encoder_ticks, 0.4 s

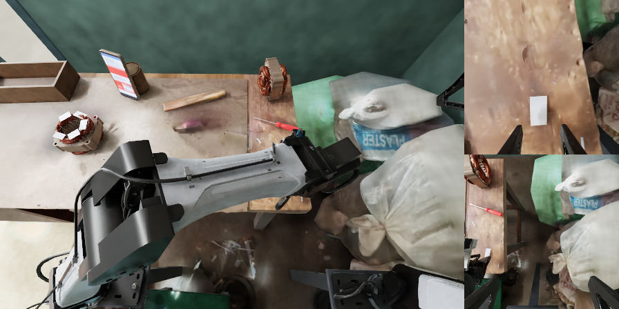R joints -12 77 98 -84 -5 -10, 276 -353 303, 47 0 -88, -1 -100 -1, 94. L joints -65 132 106 -51 -15 -53, 247 -124 27, 33 -9 -94, -20 -98 2, 40. Camera 53 6 543, 46 2 -89, 2 -100 -1
1914,2919,3165,1092,1986,1929,94,1304,3552,3256,1465,1875,1450,40

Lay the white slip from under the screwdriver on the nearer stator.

1914,2919,3165,1092,1986,1929,95,1300,3581,3264,1471,1846,1440,42
